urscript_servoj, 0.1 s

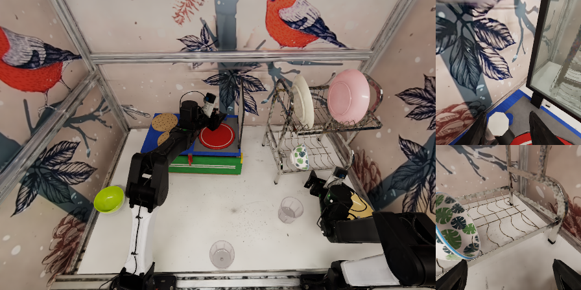R joints -2 86 11 62 18 8, 350 -365 111, 91 -33 -24, -36 -93 -7, 90. L joints -15 133 109 13 31 6, 619 50 222, 68 -71 -19, -72 -69 -1, 46. Camera -48 61 797, 64 0 -77, -1 -100 -1
servoj([-0.0300, 1.5079, 0.1908, 1.0779, 0.3077, 0.1425]) # right
rq_move(0) # right
servoj([-0.2694, 2.3271, 1.8953, 0.2272, 0.5354, 0.1071]) # left
rq_move(125) # left

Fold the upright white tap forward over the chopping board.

servoj([-0.3029, 2.2204, 1.7785, 0.1263, 0.5141, 0.1595]) # left
rq_move(126) # left
